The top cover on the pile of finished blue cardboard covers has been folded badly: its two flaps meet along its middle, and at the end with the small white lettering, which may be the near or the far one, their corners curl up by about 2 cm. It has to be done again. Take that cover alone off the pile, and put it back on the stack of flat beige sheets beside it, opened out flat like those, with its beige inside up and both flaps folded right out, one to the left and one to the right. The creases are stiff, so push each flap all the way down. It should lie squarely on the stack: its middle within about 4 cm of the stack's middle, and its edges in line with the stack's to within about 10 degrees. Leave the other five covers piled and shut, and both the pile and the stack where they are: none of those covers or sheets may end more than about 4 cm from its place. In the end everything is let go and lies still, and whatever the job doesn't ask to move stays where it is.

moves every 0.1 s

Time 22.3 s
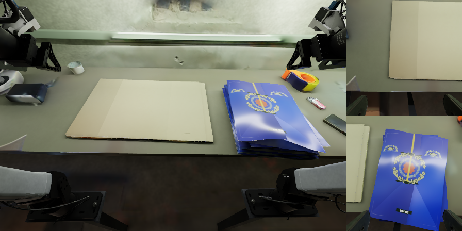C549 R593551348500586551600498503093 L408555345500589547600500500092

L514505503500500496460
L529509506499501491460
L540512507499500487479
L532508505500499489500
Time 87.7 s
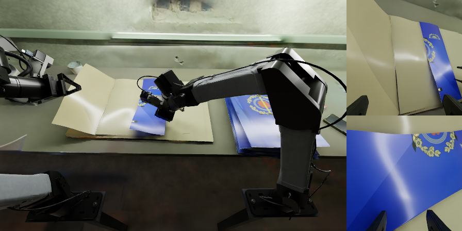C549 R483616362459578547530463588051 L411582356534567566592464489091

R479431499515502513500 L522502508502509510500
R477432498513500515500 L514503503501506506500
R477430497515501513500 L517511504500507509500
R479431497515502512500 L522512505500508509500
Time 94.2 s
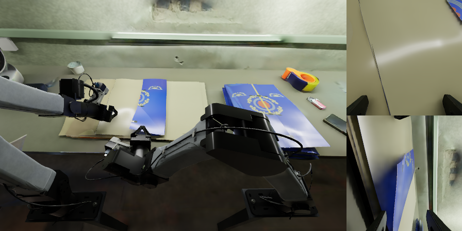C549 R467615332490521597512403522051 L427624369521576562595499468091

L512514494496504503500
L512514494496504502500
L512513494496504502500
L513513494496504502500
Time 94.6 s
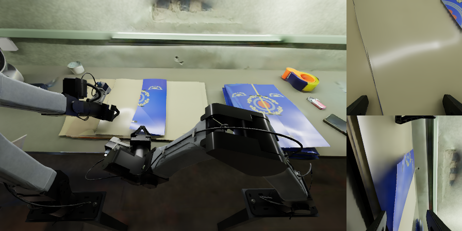C549 R467615332490521597512403522051 L428624370522576561595499468091

L513513494497504503500
L514513494497505502500
L513514493497505502500
L511514493496504502500
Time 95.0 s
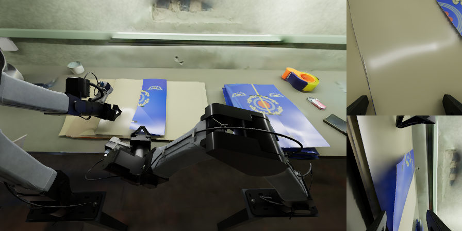C549 R467615332490521597512403522051 L430624371522576561594499467091

L509513492496504502500
L508513492496504502500
L508512492497504502500
L508512492497504502500
L507513492497504502500
L508513491497504502500
L508513491496504502500
L508513491496504502500
L508513491497504502500
L508512492497504502500
L507513491496504502500
L507513491496504502500
R495501500 L504512494497504502500
R491501501 L501510497497504502500
R486501502 L501511497497504502500
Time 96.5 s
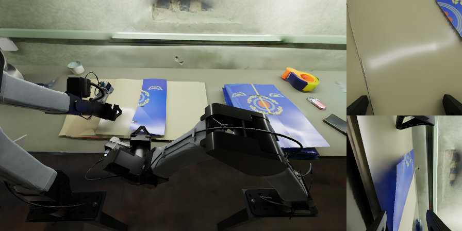C549 R467615332490521597512403522051 L431624371522576561594499467091

R482501502500499501500 L501510497498504502500
R483502504 L501511495498504503500
R485502507 L501511495498504503500
R487502511500501500500 L501511495498503503500
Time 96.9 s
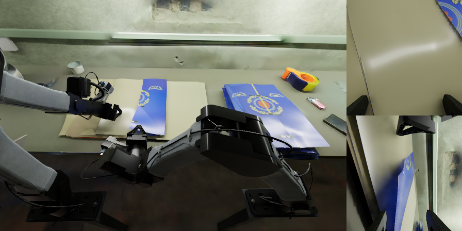C549 R463615333490520597512403522051 L431624371523576560594498467092

R489501513 L501511495498504503500
R491501514500501500500 L501511495498504503500
R492502514500501500500 L501511495498504503500
R491502515500501501500 L501511495498504503500
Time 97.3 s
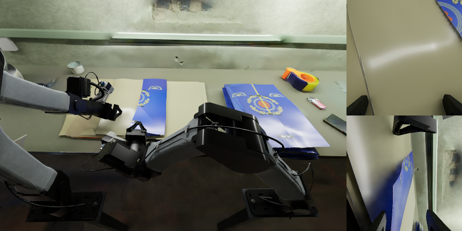C549 R463615337492520598513403521051 L431624371523576560594498467092

R491502515500501501500 L501511495498504503500
R491502510 L501511495498504503500
R491501508500500500500 L501511495498504503500
R490501508500500501500 L501511495498504503500
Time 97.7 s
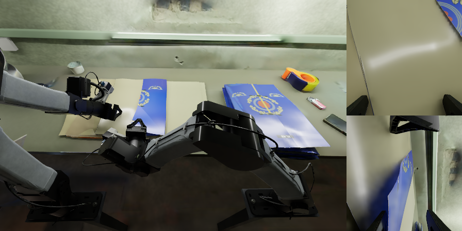C549 R463615341494519598513403520051 L431624371523576560594498467092

R490501509 L501511495498504503500
R492502510499501501500 L501511495498504503500
R492502510 L501511495498504503500
R492501510500501501500 L501511495498504503500
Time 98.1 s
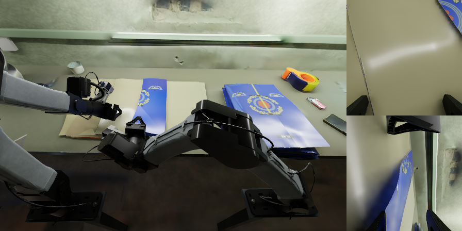C549 R462615343495520598513403520051 L431624371523576560594498467092

R492502508 L501511495498504503500
R493502505 L501511495498504503500
R493502503 L501511495498504503500
R492501501 L501511495498504503500
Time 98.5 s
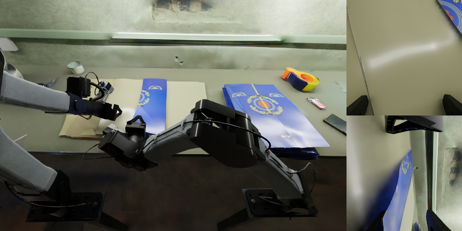C549 R462615345496519598513403520051 L431624371523576560594498466092

R492501501 L501511495498504503500
R492501501 L501511495498504503500
R495501501 L501511495498504503500
R497501500 L501511495498504503500
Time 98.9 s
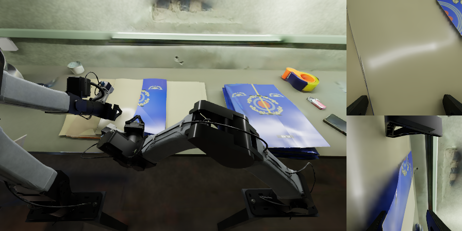C549 R460615345496519598514403520051 L431624371523576560594498466092

R498501500 L501511495498504503500
L501511495498504503500
L501511495498504503500
L501511495498504503500
L501511495498504503500
L501511495498503503500
R503497501500500502500 L501511495498504503500
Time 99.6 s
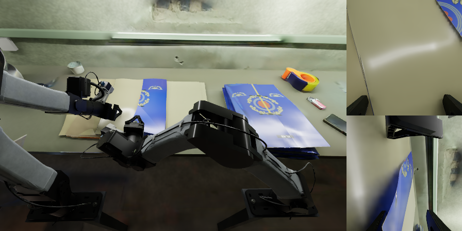C549 R460616345496519598514403520051 L431624371523576560594498466092

R507494501500500504500 L501511496498504503500
R510490501501501508500 L501511496498504503500
R515488501502502510500 L501511496498504503500
R518483501503503515495 L501511496498504503500
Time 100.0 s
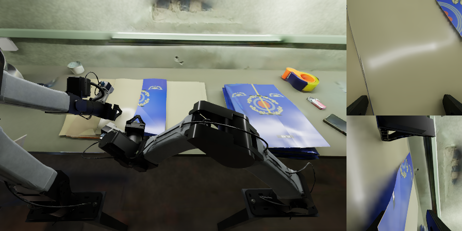C549 R460615345494517598523404518050 L431624371523576560594498466092

R520479501503503518495 L501511496498504503500
R521478501503504520495 L501511495498504503500
R522478501503505520500 L501511495498504503500
R524480501503505520500 L501511495498504503500
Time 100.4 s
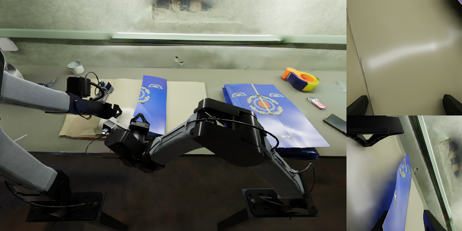C549 R463610345492513599541410515044 L431624371523576560594498466092

R525481501503506522500 L501511495498504503500
R526482501503507524495 L501511495498504503500
R526484501502508527495 L500511495498504503500
R527485502501509529495 L500511495498504503500
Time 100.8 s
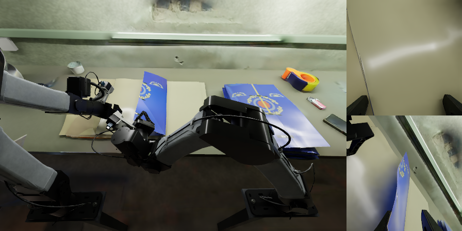C549 R467605345492509599558419512038 L431624371523576560594498466092

R528486502500510532500 L500511495498503503500
R529487502499510533500 L501511495497503503500
R529487502498510533500 L500511494497503503500
R529489502497510534500 L500511494498503503500
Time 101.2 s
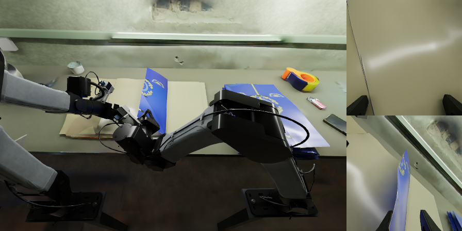C549 R471601345494511599574434511035 L431624371523576560594498466092

R529491502497510534500 L500510495498503503500
R529493502497509534500 L500511494497503503500
R528494502496509533500 L500511494498503503500
R527497502495508532500 L500510495498503503500
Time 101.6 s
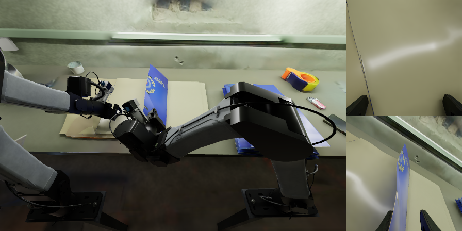C549 R476599345497514599586450510035 L431624371523576560594498466092

R525500503493507531500 L500511494498503503500
R524503503492505530500 L500511494498503503500
R523505503490504529500 L500511493497503503500
R523507502489503527500 L500511493497503503500
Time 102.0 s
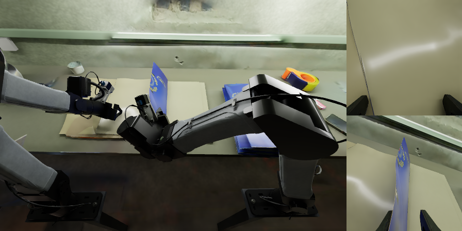C549 R482597345497522598595472509035 L431624371523576560594499466092

R524508502488502526500 L500510494498503503500
R524510502488502525500 L500510495498503503500
R525511502488502524500 L500510494498503503500
R524512502487501523500 L500510494498503502500
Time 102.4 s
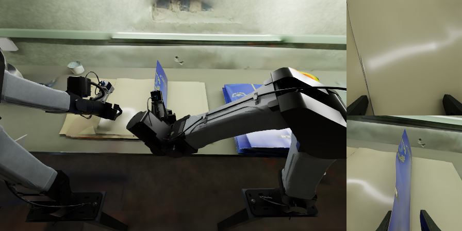C549 R487597345493529596599491510035 L431624371523576560594499466092

R525514502487500522500 L500510494498503502500
R524515502486499522500 L500511493497503503500
R523516501486499521500 L500511493497503503500
R522517500485498521500 L500510494498503502500
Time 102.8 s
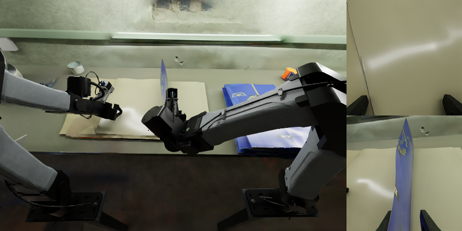C549 R493598345484537591598514512035 L431624371523576560594499466092

R521518499485498521500 L500510494498503502500
R520519498485497521500 L500510494498503503500
R519519497485497520500 L500511493498503503500
R518520495484496520500 L500511493498503502500
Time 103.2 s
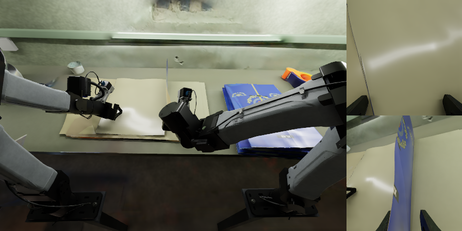C549 R498600345475542587594532512035 L431624372523576560594499466092

R517520494484495520500 L500511492497503502500
R515520493485494520500 L500511492497503502500
R514520492485493520500 L500510493497503502500
R513520490485492520500 L500510493498502502500
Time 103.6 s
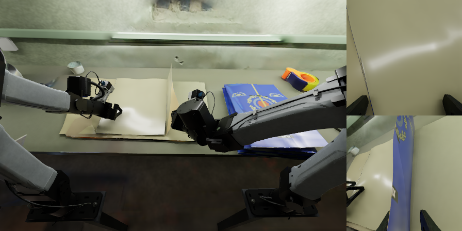C549 R504603346461545581584553512035 L431624372523576561594499465092

R513521489484491520500 L500510493498502502500
R514521489485492519500 L500510492497502502500
R514521490486493518500 L500511491497502502500
R515519492489495514500 L500511492497502502500
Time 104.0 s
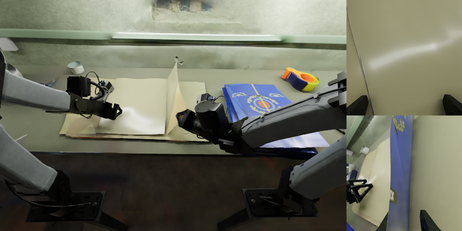C549 R508607347448543574571569510035 L431624372523576561594499465092

R515516493491497511500 L501511492497502502500
R514514494494499507500 L500511492497502502500
R514513495496501503500 L501511492497502502500
R514513496497502501500 L500511492497502502500
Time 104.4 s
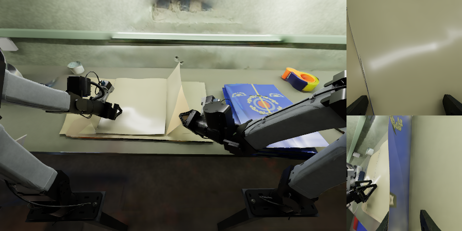C549 R510609347443540572565576508035 L431624372523576561594499465092

R515512498498503500500 L500511492497502502500
R516511499498504499500 L500511492497502502500
R517511499498504499500 L500511492497502502500
R516510499498504499500 L500511492497502502500
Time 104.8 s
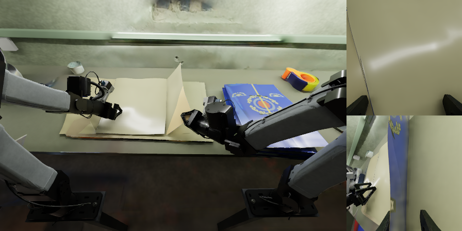C549 R512609349444540573564577507035 L431624372523576561594499465092

R514510498498504498500 L500511492497502502500
R512509496498503498500 L500511492497502502500
R511509496498503498500 L500511492497502502500
R511509496498503498500 L500511492497502502500
R511509496498503498500 L500511492497502502500
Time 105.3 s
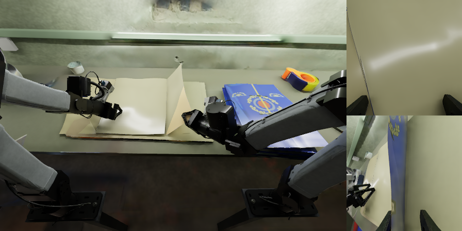C549 R513610349445540574564576506035 L431624372523576561594499465092

R510508496 L500511492497502502500
R508506496 L500511492497502502500
R507505497 L500511492497502502500
R505504498 L499511492497501503500
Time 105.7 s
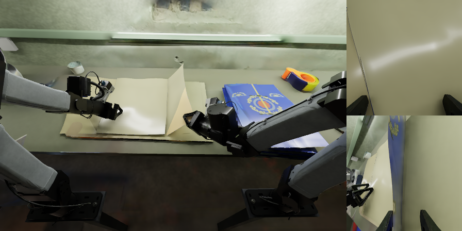C549 R514611348446541574565576505036 L431624372525576561593498464092

R504504499 L499511492497501503500
R504503500 L498511492497501503500
R503503500 L498511492497501503500
R503502500 L498511493497501503500
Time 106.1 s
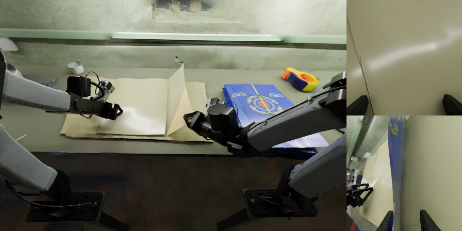C549 R515611348446541574565576505036 L432624372525576561593498464092

R502501501 L498510493497501503500
R502501501 L498510493497501503500
R502501501 L498510493497501503500
R502501501 L498510493497501503500
R502501501 L497510493497501503500
R502501501 L497510493497501503500
L498510493497501503500
L498510493497501503500
L498510493497501503500
L497510493497501503500
R502500500502500503465 L497499497497501503500
R503499499503499506465 L497488502497501503500
R508504499503498505488 L496484503499500504500
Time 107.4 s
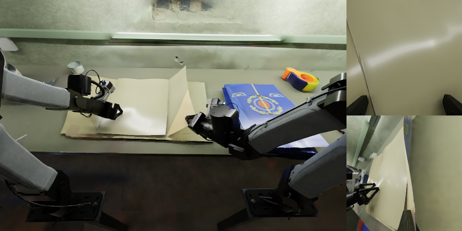C549 R514609347443536574560579508002 L432624371526578557593496463092

R509506501503498505500 L496480505503500504500
R507504502504497505500 L493479507505499503500
R504501502505496505500 L490479508506499502500
R504500501504497502499 L489478510507499501500
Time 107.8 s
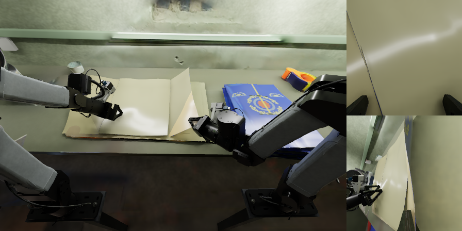C549 R517611346440530574552585509002 L432624369526581553592495462092

R504498500504498500499 L489477510507499501500
R505497499504498499499 L486477510508498500500
R506497498504499499499 L484476511508496500500
R506496498504499498499 L484476511507496499500
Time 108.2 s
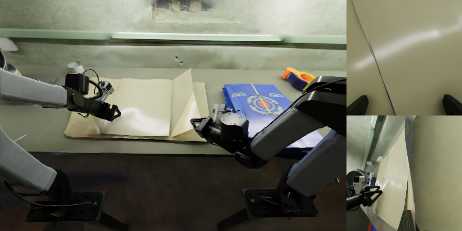C549 R519612345440529575551585509002 L431624368526581552592496461092

R507496497503500498499 L486475510507496498500
R507496497503500498499 L486474511508496498500
R507496498504500498499 L486473512509497498500
R506496498504500498499 L489473513509497499500
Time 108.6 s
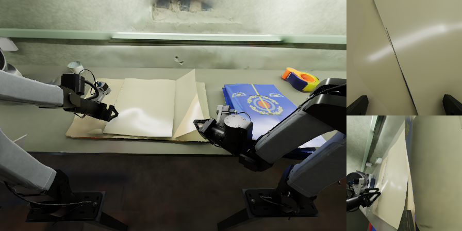C549 R522611344442529576552585507002 L427624367526582551593493463092

R506497498503500498499 L493473513509498499500
R506497497503500498499 L495473513509498499500
R506496497503499498499 L495473514509498499500
R503497498503499498499 L495480514509498499500
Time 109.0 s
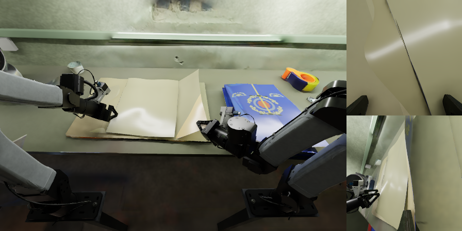C549 R525611342444529577552585506002 L427624367526582551593494463092

R499496500503498498499 L495486514509498499500
R497497501503497498499 L496492513508498499500
R496496500503497499499 L499496508506499499500
R495497500503496499499 L499502503503499498500
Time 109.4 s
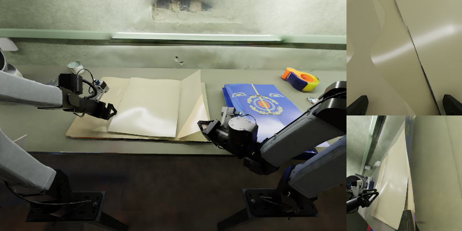C549 R526611342445529578552585506002 L426623370525579556593497463092

R495497500503496498499 L500503503502499498500
R495497500503496498499 L500502504503499498500
R495497500503496499499 L500505502
R495497500503496499499 L500508500
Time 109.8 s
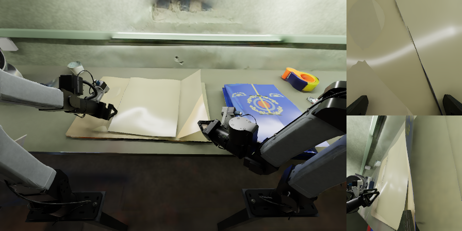C549 R526611343444528578552585506002 L426624371525577558593497463092

R495498499502497499499 L500511499
R495498499502497499500 L500511498
R495498499502497499500 L499511496497498499500
R495498499 L498511495497498499500
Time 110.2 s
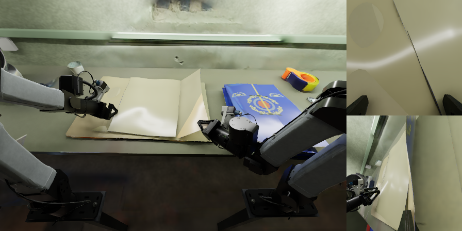C549 R526611343444528578553584508001 L426624372527576559593497462092

R496499499 L499510495497498499500
R496499499 L499510495497498499500
R496499499 L498510495497498500500
R496499499 L499510495497499500500
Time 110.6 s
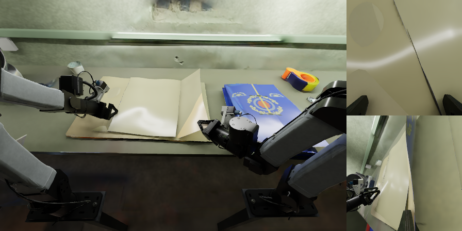C549 R526611343444527578553584509002 L426624372527576559593496463092

R497499499 L499510495
R497499499 L499510495
R497499499 L499510495
R497499500 L499510495
R498499500 L499510495
L499510495
L498510495
L499510495
L499510495
L499510495
L499510495
L499509495
L499510495
L498510495
R499499500500500500540 L499510495
R498499500500500500540 L499511495
R507490499500501503526 L499511495
R515482497500501505500 L499511495
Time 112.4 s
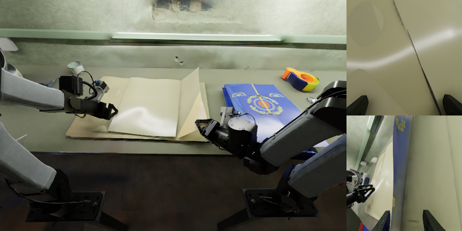C549 R527612342444531577558581509043 L426624372527576559593496463092

R524474494501501506500 L499511495
R531474492501501506500 L499511495
R518473495500499500540 L499511495
R503471498499497495540 L498511495
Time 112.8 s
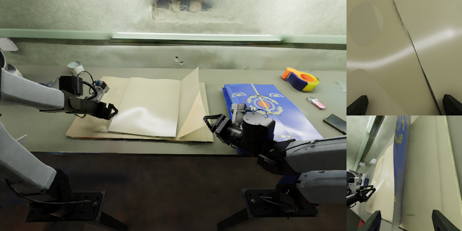C549 R535608340446536576562579506074 L426624372527576559593496463092

R491462504502496493527 L499511495
R485449511506496495509 L498511495
R486450511505496493500 L499511495497499501500
R487454509504496492500 L499511495497499501500
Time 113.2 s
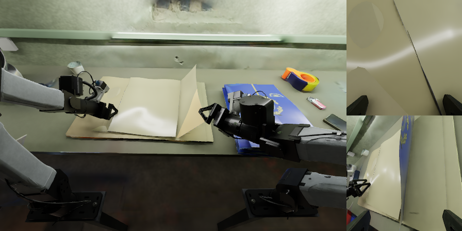C549 R532599342447546571572569509092 L426624372527576559593496463092

R487454509505497492500 L498511495
R487454509505497492500 L498511495497499501500
R484461511504498489500 L498511495
R481468514503498488500 L499511495497499501500
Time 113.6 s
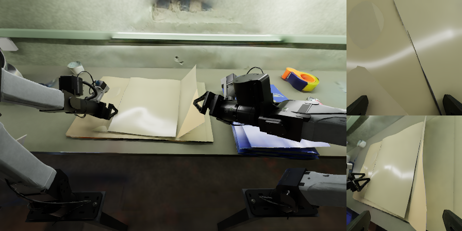C549 R526588344449554567581557516092 L426624372527576559593496462092

R474478519503498486500 L499511495497499501500
R470486522504499485500 L499511495
R476490518504500489500 L499511495497499501500
R477493519504501489500 L499511495
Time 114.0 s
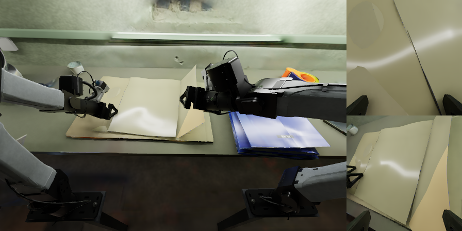C549 R515587349455563564589541522092 L426624372527576559593496462092

R475494521503501487500 L498511495497499501500
R476494519503501490500 L498511495497499501500
R480503519503500489500 L499511495
R482510521503500487500 L499511495497499501500
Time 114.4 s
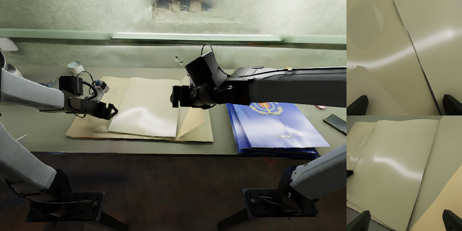C549 R507590354463569562593526526092 L426624372527576559593496462092

R485509518503501489500 L499511495497499501500
R487515517503501489500 L498511495497499501500
R488517518504501490500 L499511495497499501500
R489517519504501491500 L499511495497499501500
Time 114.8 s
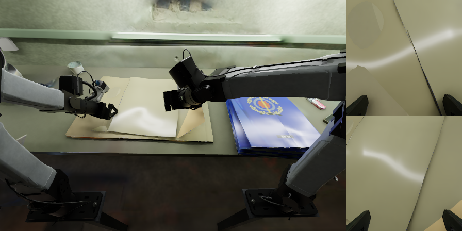C549 R502599359472575560595512530092 L426624372527576559593496462092

R492523516503502494500 L499511495497499501500
R493524516504503498500 L498511495497499501500
R494523515504503501500 L499511495
R507525509502504501500 L499511495
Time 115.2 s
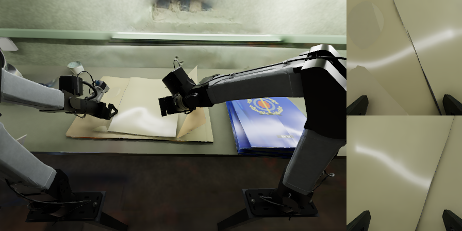C549 R498607363473575561594507533092 L426624372527576559593496462092

R519527503501504500500 L498511495497499501500
R524527499499505499500 L498511495497499501500
R523524500499505500500 L499511495497499501500
R517519501500505501500 L498511495497499501500
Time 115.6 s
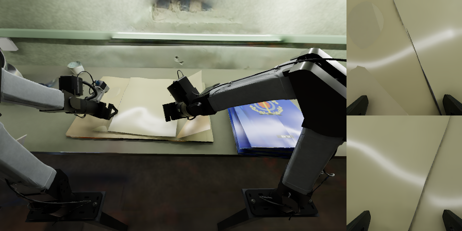C549 R502615363473574562594506533092 L426624372527576559593496462092

R514517500499504501500 L498511495497499501500
R512516499498505501500 L499511495497499501500
R510515500498505501500 L499511495497499501500
R508515500499505502500 L498511495497499501500
